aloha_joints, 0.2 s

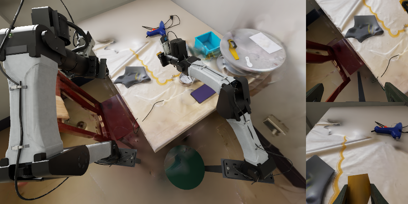R joints 37 150 132 -9 -2 -1, 572 122 127, 70 56 -44, 63 -78 1, 36. L joints 13 77 99 -85 6 11, 272 355 307, 47 1 -88, 2 -100 0, 92. Camera -25 83 675, 45 9 -89, 10 -99 -5
[0.228, 1.344, 1.727, -1.480, 0.100, 0.183, 1.00, 0.642, 2.615, 2.306, -0.149, -0.034, -0.026, 0.39]

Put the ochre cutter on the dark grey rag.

[0.228, 1.344, 1.727, -1.480, 0.100, 0.183, 1.00, 0.782, 2.770, 2.412, -0.090, -0.011, -0.007, 0.25]
